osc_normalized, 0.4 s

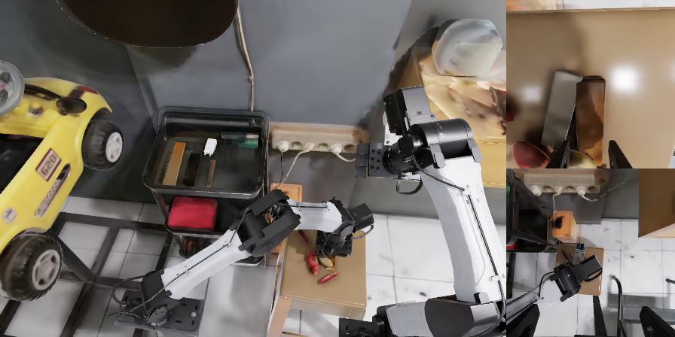R 271 -214 317, 48 1 -88, 3 -100 0, 95. L 277 -167 -128, 8 -6 -100, -7 -100 6, 36. Camera -215 -20 920, 60 11 -79, 13 -99 -3

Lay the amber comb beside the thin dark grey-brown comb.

[0.000, 0.000, 0.000, 0.000, 0.000, 0.000, -1.00, -0.002, -0.004, -0.060, 0.000, 0.000, 0.000, 0.22]
